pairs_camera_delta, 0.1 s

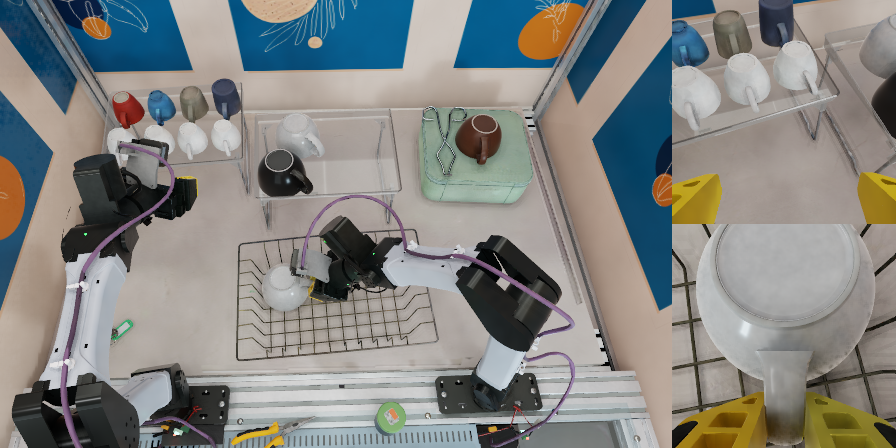R -46 131 982, -60 34 72, 11 -86 49, 16. L -309 -85 855, 20 -48 85, 97 20 -12, 70. Camera 964, 0 -49 -87

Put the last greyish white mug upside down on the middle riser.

R: position x=-8 y=-30 z=-48 rotation rx=+1.6 ry=-3.6 rz=+1.3 grip=-16 | L: position x=+0 y=+0 z=+0 grip=-1
